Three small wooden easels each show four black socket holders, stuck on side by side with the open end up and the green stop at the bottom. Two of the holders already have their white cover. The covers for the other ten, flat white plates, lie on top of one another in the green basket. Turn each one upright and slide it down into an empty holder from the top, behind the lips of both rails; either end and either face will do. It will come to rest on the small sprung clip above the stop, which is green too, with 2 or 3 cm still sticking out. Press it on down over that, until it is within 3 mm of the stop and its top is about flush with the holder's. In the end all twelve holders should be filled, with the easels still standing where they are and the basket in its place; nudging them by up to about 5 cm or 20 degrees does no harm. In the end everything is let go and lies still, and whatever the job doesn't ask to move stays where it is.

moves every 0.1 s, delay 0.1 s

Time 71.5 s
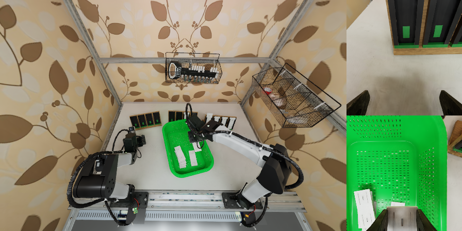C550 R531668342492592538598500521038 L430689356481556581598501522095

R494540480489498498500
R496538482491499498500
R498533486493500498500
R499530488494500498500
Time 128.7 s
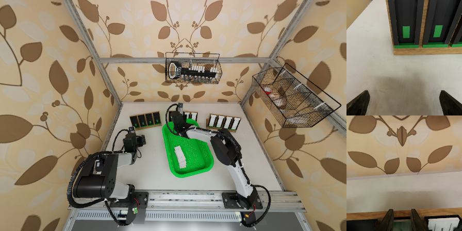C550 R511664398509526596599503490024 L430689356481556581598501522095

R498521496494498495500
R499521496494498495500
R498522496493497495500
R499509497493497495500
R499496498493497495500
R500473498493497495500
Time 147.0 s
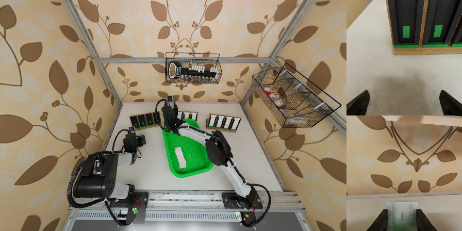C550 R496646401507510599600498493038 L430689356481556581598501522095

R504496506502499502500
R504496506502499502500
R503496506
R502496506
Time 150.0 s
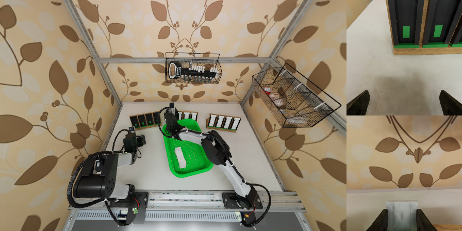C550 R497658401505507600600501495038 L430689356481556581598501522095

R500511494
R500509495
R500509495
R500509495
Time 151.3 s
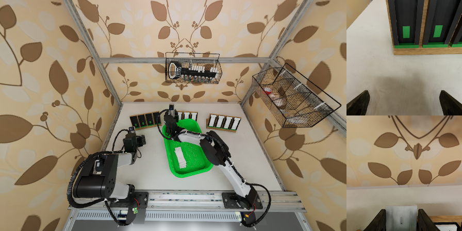C550 R497661399507508599600500493048 L430689356481556581598501522095

hold
R499498500
R499498500
R499483503492499500500
R499468505484499500500
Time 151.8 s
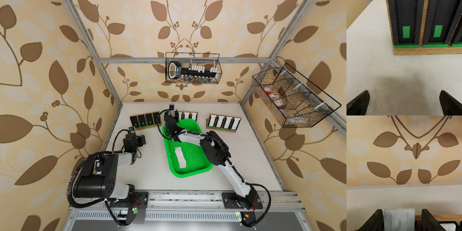C550 R497662399508509599600499493053 L430689356481556581598501522095

R498460506481499501500
R501457504481499502500
R505472499485499501471
R508489497489499499471
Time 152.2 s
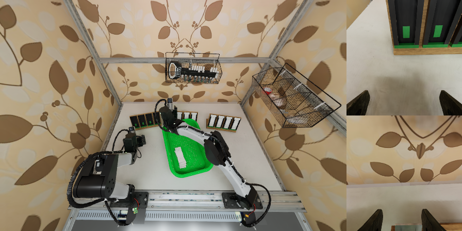C550 R494652401507523597600500493046 L430689356481556581598501522095

R509501497492499498484
R508497499496499499500
R507491501
R507488502
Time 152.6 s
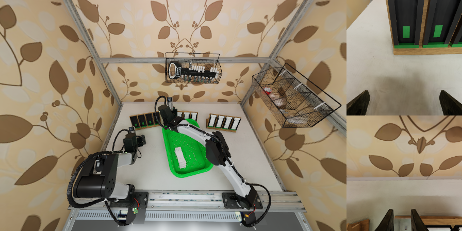C550 R495654400507530595600496494024 L430689356481556581598501522095

R507496507
R505505511
R502511508502500503500
R499517503502500503500
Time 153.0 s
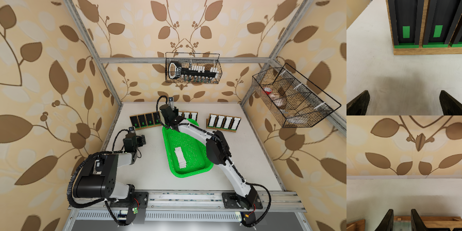C550 R497656401507532594600496494024 L430689356481556581598501522095

R496523497
R494522495502500502500
R495514496502500502500
R495510496503500502500
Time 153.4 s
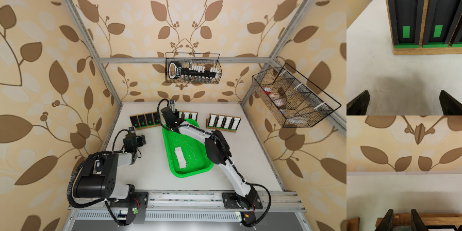C550 R498663401508533594600496493024 L430689356481556581598501522095

R494510495503500502500
R494512493
R494514492
R494517491
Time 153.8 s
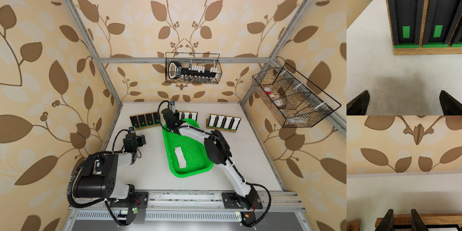C550 R498664401507530595600500492024 L430689356481556581598501522095

R494520490
R494523489498499497500
R494526488497499497500
R494527489496498496500
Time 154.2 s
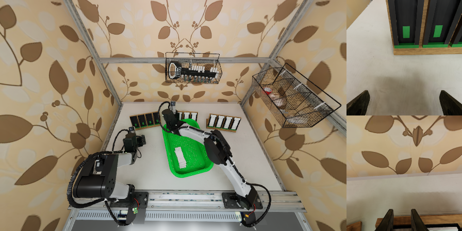C550 R499663401507527596600503492024 L430689356481556581598501522095

R494527489496498495500
R493527490495498495500
R493527490495498494500
R493527490494498494500
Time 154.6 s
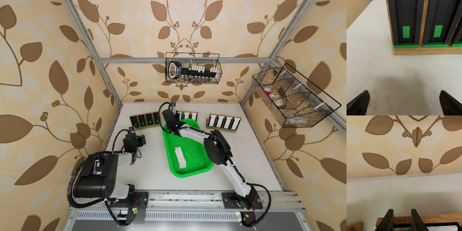C550 R499663401507526596600504492024 L430689356481556581598501522095

R493527490494498494500
R494527490494498494500
R495526492495498495500
R498523495495498496500
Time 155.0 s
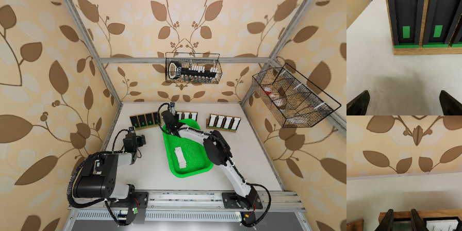C550 R498664399508526596600503491024 L430689356481556581598501522095

R499522497495499496500
R499522497495498495500
R499522497495498495500
R499509498495498495500
R499496498495498495500
R500482498495498495500
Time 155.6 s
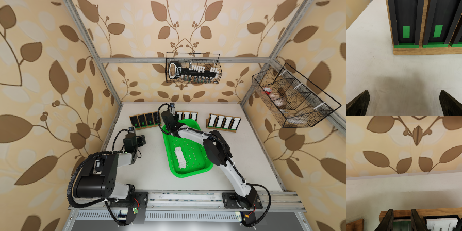C550 R497664399508526596600502491024 L430689356481556581598501522095

R500467499496499496500
R501453500498499498500
R501454501
R514451497502500504500
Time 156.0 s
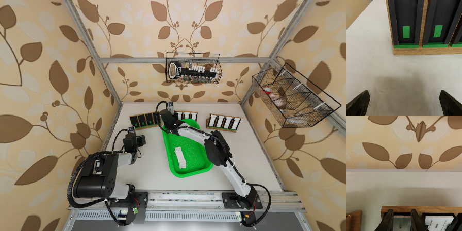C550 R497664398508534594600494494024 L430689356481556581598501522095

R527447492503501507500
R536439488504502508500
R527434496508502511500
R529435499509503512500 L508495497499500500500
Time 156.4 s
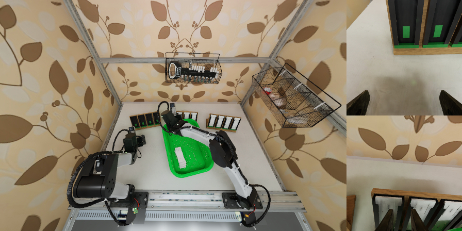C550 R502663391508542591599488497024 L430689356481556581598501522095

R536446497508503511500 L515490495497500499500
R544455492505504510500 L520485492496499499500
R534453498508504511500 L515486495497499499500
R531447499509503512510 L517484493495497499491
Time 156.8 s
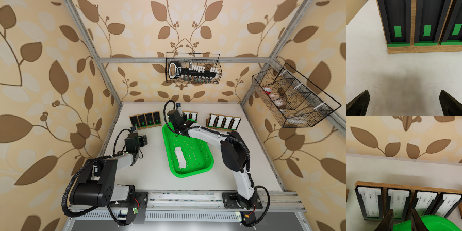C550 R512659386509545589599488496024 L435686355483557580598501520095

R532449496508503512510 L522484489492497499491
R538453492507503511506 L531478486491497499495
R532452498508503511500 L522481487492496499500
R533453497508503510510 L518486484491495500494
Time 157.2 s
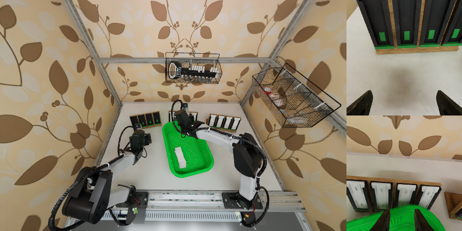C550 R522656380509548587599490496033 L445678354486560579598500518086

R534457495507503510510 L519489481489494500494
R539462490506503509506 L526483480488495500500
R532461495507503509500 L520483484491496500500
R532460495507503509511 L516482483492494501493
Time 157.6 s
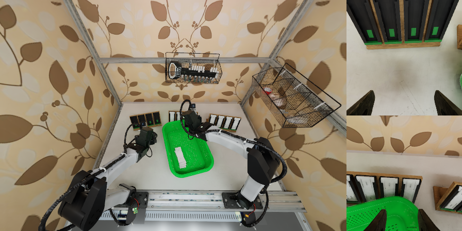C550 R532654375509550586599491495043 L455673351487566574598499518081

R533462494506502508511 L516484479490494502493
R539466490505502507506 L524480479490495501500
R533465495506502507500 L517484484491495501500
R532465494506502507511 L515489482490495503494
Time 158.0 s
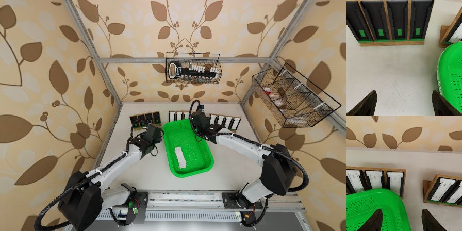C550 R542652369509554584600493494053 L465664348489569571598497518074

R532467493506501506511 L516492479488495504494
R538470489505501506506 L524486478488496504500
R531469494506501505500 L516488482490495503500
R530468494506501505511 L514491482490495504494
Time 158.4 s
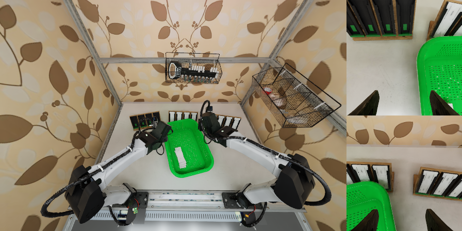C550 R553651364509557582600495493064 L475659345490575566598496519069

R531471492506501504511 L516494479488495505494
R538474488504501504505 L525492478488496504500
R531473493506501504500 L518493481490496504500
R530471493506500504510 L516501479489495504494
